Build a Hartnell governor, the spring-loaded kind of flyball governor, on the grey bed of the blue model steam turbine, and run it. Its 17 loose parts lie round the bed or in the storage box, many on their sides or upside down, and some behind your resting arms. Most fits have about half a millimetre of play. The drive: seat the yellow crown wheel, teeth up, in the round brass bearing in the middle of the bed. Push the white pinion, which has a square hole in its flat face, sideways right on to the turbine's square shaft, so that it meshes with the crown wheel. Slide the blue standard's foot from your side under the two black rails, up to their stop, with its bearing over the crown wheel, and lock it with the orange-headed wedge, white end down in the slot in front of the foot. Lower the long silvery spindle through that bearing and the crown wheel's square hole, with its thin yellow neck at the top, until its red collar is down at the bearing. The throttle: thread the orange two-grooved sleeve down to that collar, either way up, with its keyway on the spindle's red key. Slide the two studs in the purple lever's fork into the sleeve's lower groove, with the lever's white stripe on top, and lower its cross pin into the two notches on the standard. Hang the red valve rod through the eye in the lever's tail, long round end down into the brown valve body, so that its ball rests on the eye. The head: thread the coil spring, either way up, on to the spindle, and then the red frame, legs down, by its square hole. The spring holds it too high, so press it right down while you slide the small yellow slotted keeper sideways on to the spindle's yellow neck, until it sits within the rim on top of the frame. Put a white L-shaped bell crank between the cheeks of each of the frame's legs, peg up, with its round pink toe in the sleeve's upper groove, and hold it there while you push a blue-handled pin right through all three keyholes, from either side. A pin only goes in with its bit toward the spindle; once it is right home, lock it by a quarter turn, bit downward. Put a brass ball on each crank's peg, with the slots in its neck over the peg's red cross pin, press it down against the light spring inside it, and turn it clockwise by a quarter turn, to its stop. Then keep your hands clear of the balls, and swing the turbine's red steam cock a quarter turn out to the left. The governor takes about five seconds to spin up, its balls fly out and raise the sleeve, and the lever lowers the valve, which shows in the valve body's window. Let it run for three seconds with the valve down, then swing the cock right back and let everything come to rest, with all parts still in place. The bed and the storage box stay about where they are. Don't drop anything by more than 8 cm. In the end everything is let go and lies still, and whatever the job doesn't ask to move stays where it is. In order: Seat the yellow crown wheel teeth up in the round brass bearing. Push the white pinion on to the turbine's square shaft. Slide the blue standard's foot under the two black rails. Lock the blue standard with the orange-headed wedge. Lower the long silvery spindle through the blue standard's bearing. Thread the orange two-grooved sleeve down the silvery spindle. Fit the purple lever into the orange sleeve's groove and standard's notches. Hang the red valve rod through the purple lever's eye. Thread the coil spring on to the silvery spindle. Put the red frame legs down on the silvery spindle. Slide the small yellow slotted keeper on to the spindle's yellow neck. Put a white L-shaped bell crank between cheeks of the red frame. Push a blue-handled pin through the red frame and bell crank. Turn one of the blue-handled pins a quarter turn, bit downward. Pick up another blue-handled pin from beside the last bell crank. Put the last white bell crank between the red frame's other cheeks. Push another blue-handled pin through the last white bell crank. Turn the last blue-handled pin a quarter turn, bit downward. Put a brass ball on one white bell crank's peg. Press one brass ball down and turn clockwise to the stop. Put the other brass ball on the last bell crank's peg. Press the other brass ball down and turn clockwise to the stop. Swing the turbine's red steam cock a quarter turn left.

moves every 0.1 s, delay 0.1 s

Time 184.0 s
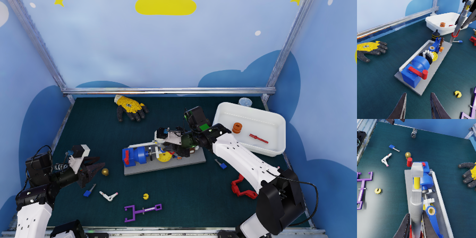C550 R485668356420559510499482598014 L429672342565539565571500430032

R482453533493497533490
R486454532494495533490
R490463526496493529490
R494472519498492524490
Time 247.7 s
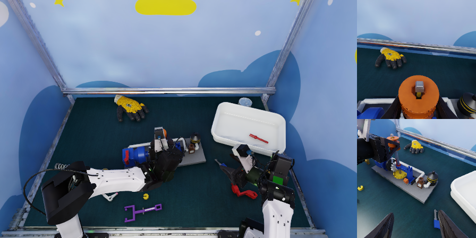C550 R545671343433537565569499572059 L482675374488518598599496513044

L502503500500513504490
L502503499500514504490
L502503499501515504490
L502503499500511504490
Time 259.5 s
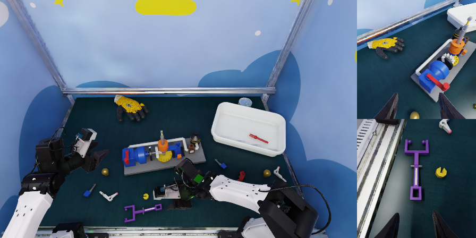C550 R488707315434574488480498598044 L427668353548549573581507442055

R499505499 L509515473499513492500
R500505499 L508510477501511493500
R500506498 L507508481501510494500
R501506498 L506508483501509494500
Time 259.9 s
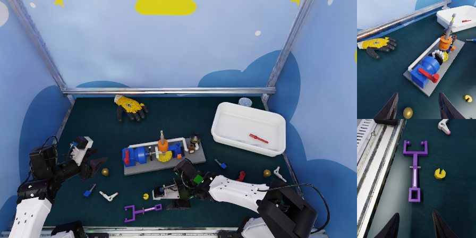C550 R488707316433573488480497598044 L427670348556545570577503436055

R501505498 L506509483501508494500
R501503499 L505509483500508494500
L506508485500507495500
L506506489499506495500
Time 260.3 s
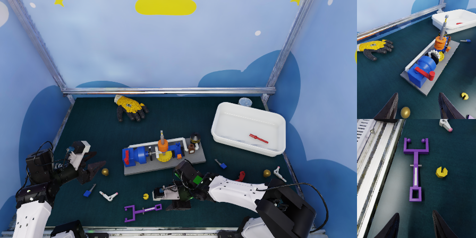C550 R488708315434574488480498598044 L427670345560541569575502433055

L507507490499505496500
L505507492498504497500
L505507492498503497500
L504507493498503497500
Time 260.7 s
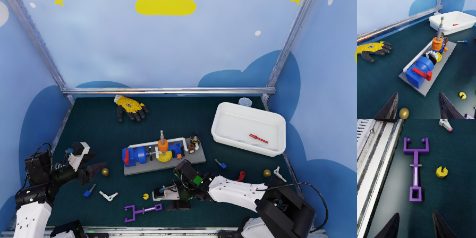C550 R488708315434574488481498598044 L428670344562540568573502432055

L503506494498502498500
L502504496
L502501498
hold
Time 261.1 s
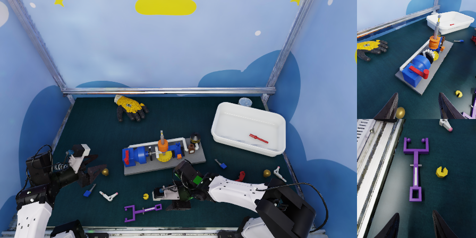C550 R488708315434574488481498598044 L428672342564540566572499430055

hold
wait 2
R493506498
R488511497499500499500
R488511498
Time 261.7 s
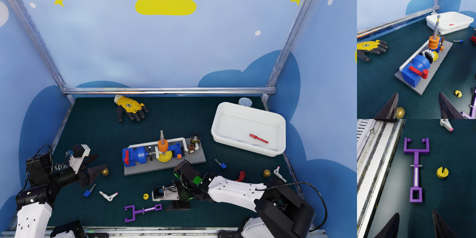C550 R487709314435575488480499598044 L428672342564540565572499430055

R489508502
R488504504502502501500
R488504504
R488504503
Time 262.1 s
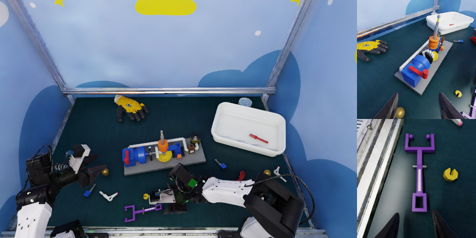C550 R484713313436576486479501598044 L428672342564540565572499430055

R489503504
R490502504
R490502504
R490503504
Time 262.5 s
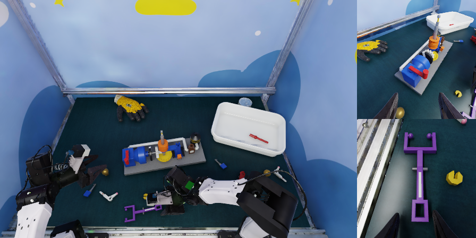C550 R482716313436576487480500598044 L428672342564540565572499430055

R492501504
R494499504
R495497504
R496497504
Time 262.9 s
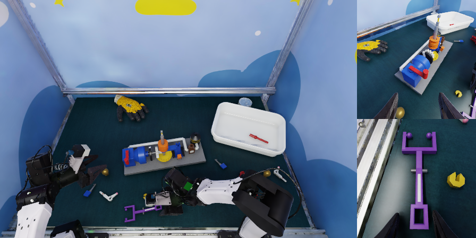C550 R481717313436576487480500598044 L428672342564540566572499430055

R496497503
R497498503
R497498503
R497498502
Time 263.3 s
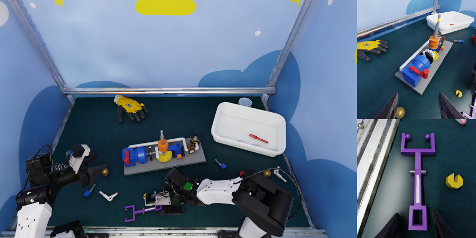C550 R481717313436576488480499598044 L428672342564540566572499430055

R498497502
R498497502
R498497502
R498498501
hold
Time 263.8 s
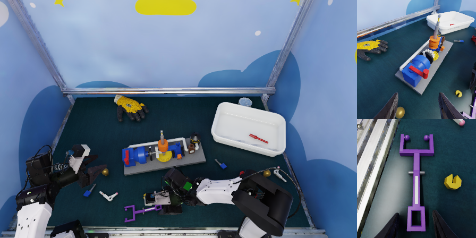C550 R480717313435575488481499598044 L428672342564540566572499430055

hold
hold
R500499500500500500460
R500499500500500500460
R500499500500500500477
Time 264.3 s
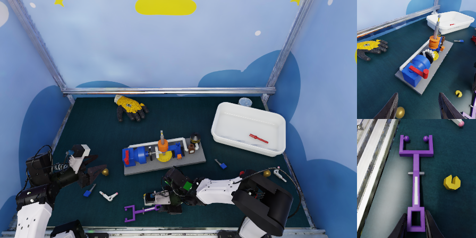C550 R480717313435575488481499598022 L428672342564540566572499430055

R500499500500500500479
R500499500500500500479
R500500500500500500479
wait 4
R503478501
R505457502499501499490
R515441500499501498490
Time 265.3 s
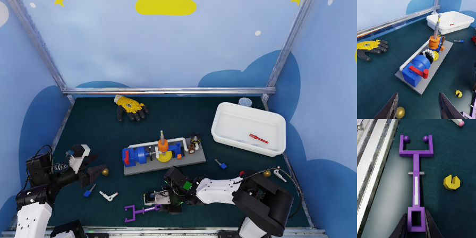C550 R480715313436576488481499598022 L428672342564540566572499430055

R525436496498501497490
R542448488496501492490
R553460481493500489490
R559467476492500488490
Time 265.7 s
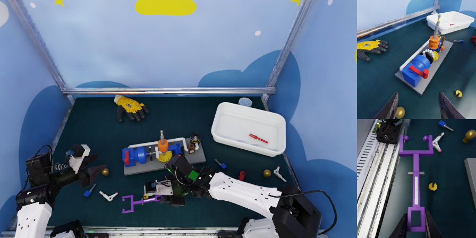C550 R484692315434575492483496599022 L428672342564540566572499430055

R561468474492500488490
R558464482495500488490
R554460490498500489490
R546459507501501488490
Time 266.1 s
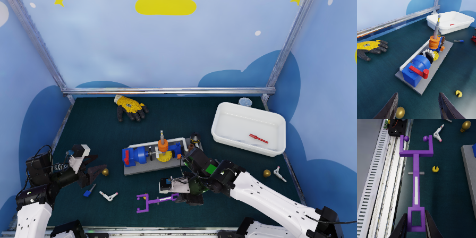C550 R499678312440580493487499599022 L428672342564540566572499430055

R541461518504501488490
R535467530506501487490
R531473537507500486490
R527483537506499486490
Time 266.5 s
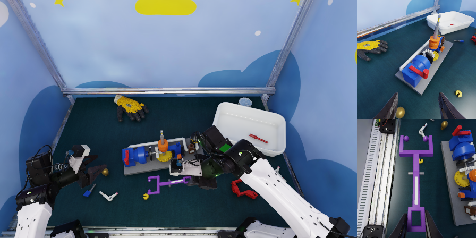C550 R509662322445584503492492599022 L428672342564540566572499430055

R523488534506499487490
R521491531505499489490
R520492532505499490490
R520493535505499490490
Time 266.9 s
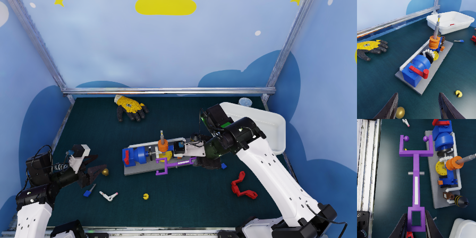C550 R514655336454588511493484599022 L428672342564540566572499430055

R520495535504499490490
R521497535504499490490
R523498535503499490490
R523499534503499490490
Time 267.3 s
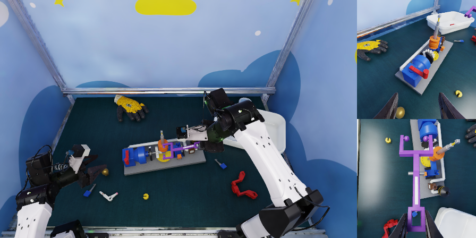C550 R518652349461590518494478597022 L428672342564540566572499430055

R524501535502499491490
R525504534501499491490
R526506534501498491490
R526510533499498491490
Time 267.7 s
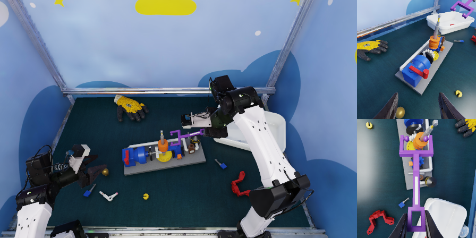C550 R524650363468592523493474596022 L428672342564540566572499430055

R526513533498497491490
R525515531497497492490
R518524528493495495490
R511532524490494498490
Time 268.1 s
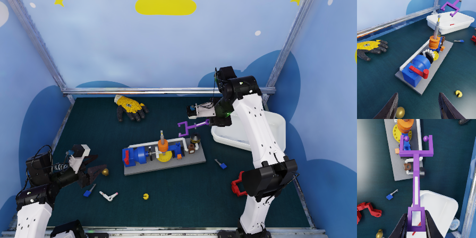C550 R530653376474593524491473596022 L428672342564540566572499430055

R506534519489494500490
R492536507486493505490
R480534498485492509490
R475528492485493511490
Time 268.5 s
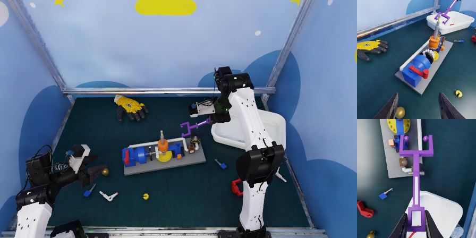C550 R531663384475595515487481597022 L428672342564540566572499430055

R473532489484494512490
R472535487484494512490
R472535486484494511490
R476529490487495510490
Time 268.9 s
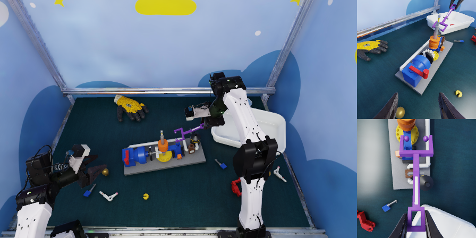C550 R526672383467594503484491598022 L428672342564540566572499430055

R483522493491497508490
R490517493494498506490
R492517492495498505490
R493516493496498504490
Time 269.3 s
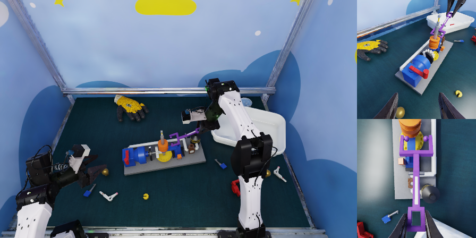C550 R522678382462593496483497598022 L428672342564540566572499430055

R492513493497498505490
R493506493498498505490
R493504492498499505490
R493502492498499504490
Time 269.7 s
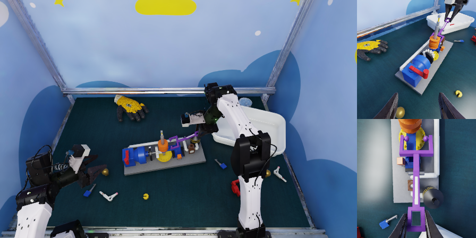C550 R521684382462592495483498598022 L428672342564540566572499430055

R493503490498499504490
R493503490498498504490
R493504490498498504490
R493504490497498504490
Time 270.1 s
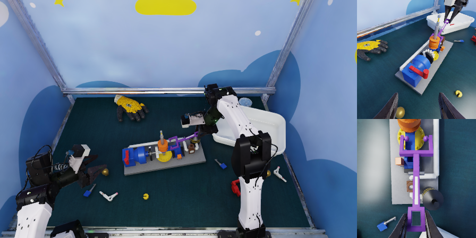C550 R521685382461592496483497598021 L428672342564540566572499430055

R493504491496498504490
R493504491496498504490
R493503491496498504490
R493504491496498504490
R493503491496499504490
R493503491496499503490
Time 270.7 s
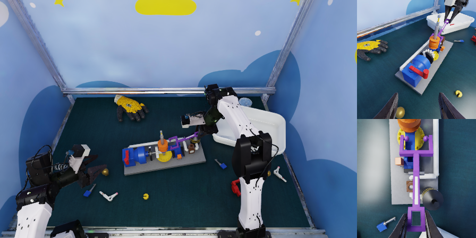C550 R521685382461592496483496598021 L428672342564540566572499430055

R493503491496499503490
R493503491496498503490
R497499494496499502490
R501494498496499501490
R499495495496499502490
R498498490496498502490
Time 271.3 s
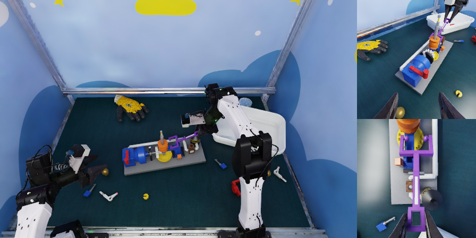C550 R521684383460592497483495598021 L428672342564540566572499430055

R499503486494498502490
R498504487495499502490
R497502489496499503490
R497502490496499503490
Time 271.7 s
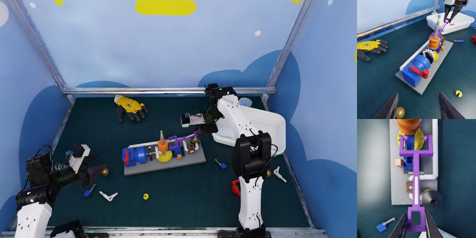C550 R520685382460591495482497598021 L428672342564540566572499430055

R497501491497499502490
R499500492
R500499492
R500499493
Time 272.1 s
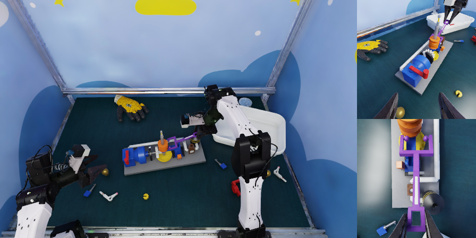C550 R519685382458591494482498598021 L428672342564540566572499430055

R501498493
R501498493
R501498493
R501498493
R501497494
R502497496
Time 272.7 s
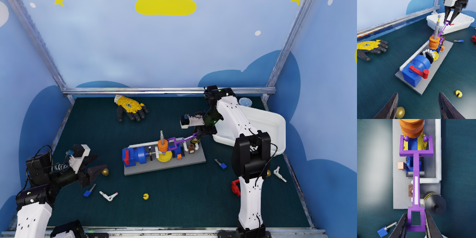C550 R519686381458590493482499598021 L428672342564540566572499430055

R501497497
R501498499
R500498500
hold
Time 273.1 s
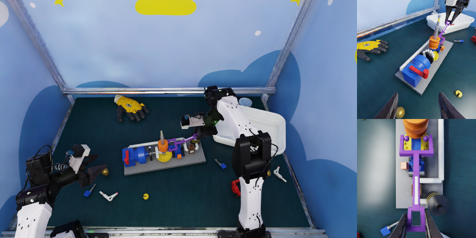C550 R520685380458590492481500598021 L428672342564540566572499430055

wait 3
R499502501
R498503500
R498503500
R498501501
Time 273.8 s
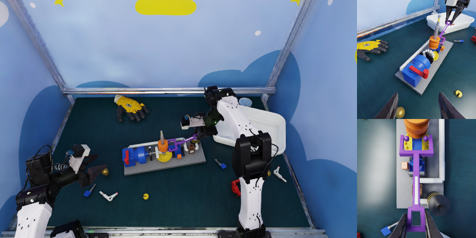C550 R520686379458590491481501598021 L428672342564540566572499430055

R498499503
R498499503
R498499503
R498499503
R498499503
R499499503
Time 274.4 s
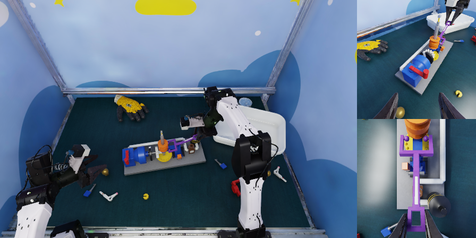C550 R519686379458590491481501598021 L428672342564540566572499430055

R500499502
hold
hold
hold
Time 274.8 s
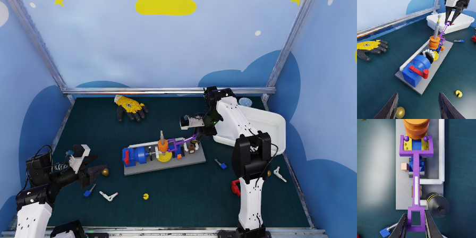C550 R519686380458590492481500598021 L428672342564540566572499430055

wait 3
R498501500500500501490
R496502499
R494503499499500503490
R493504497498500503490
R491506496498500505490
R489507495497499506490
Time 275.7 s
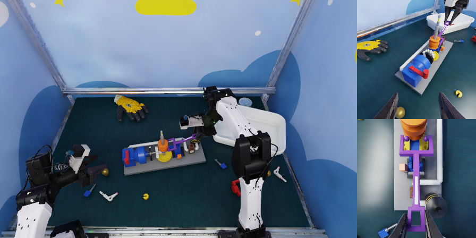C550 R518686380457590493482499598021 L428672342564540566572499430055

R489507496497499507490
R488507498498499507490
R487508498498499508490
R487508498498499507490
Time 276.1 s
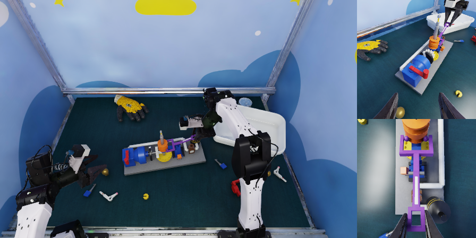C550 R517687379454588491482500598021 L428672342564540566572499430055

R490507498499500505490
R493505498498500504490
R495504497498500503490
R496504498
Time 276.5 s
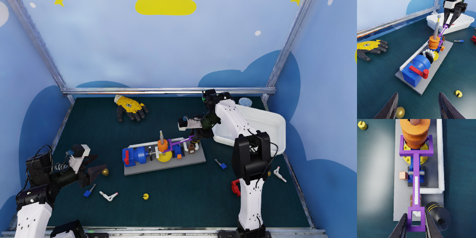C550 R515688379451586491481499598021 L428672342564540566572499430055

R496504498
R496504498
R497503498
R497502499
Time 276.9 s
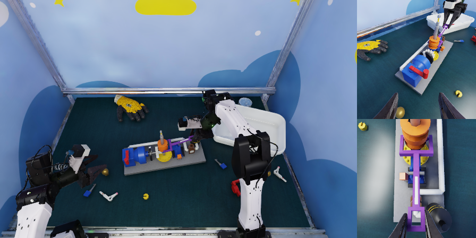C550 R514688379450586491481500598021 L428672342564540566572499430055

R498502499
R499502499
hold
hold
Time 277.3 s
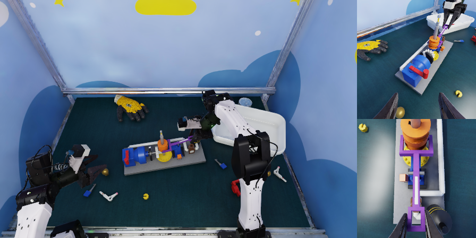C550 R514689379449585491481500598021 L428672342564540566572499430055

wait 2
R501501500
R501501501
R501504501499500502490
R502506501499500504490
R502508501498500506490
R501508502499500507490
R503508503500500507490
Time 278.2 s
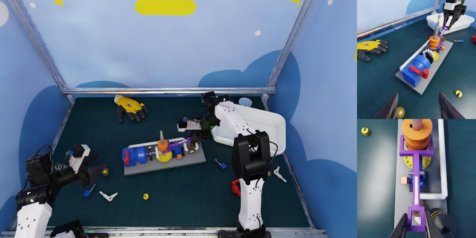C550 R513690378446583489481501598021 L428672342564540566572499430055

R503509503500500507490
R503509504500499507490
R503510504501499506490
R503511504501499506490
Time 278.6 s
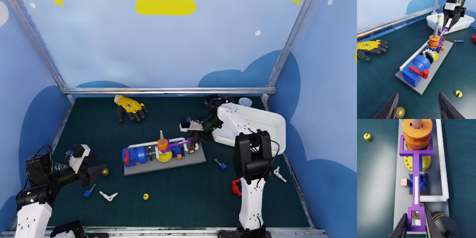C550 R513691378439579488482501598021 L428672342564540566572499430055

R503512504500499506490
R503513504500499505490
R503515504500499505490
R503514503499500504490
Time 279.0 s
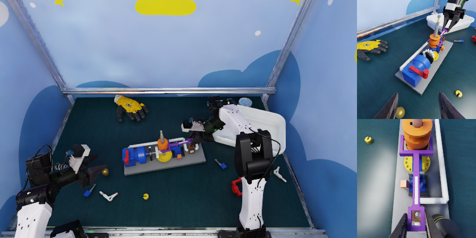C550 R513692378434574488482500598021 L428672342564540566572499430055

R503513503
R503512503
R504510503
R504510502
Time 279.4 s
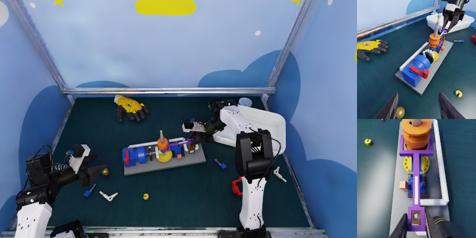C550 R513693378432572488482500598021 L428672342564540566572499430055

R504509502
R504508502
R504508502
R504507501500500497490
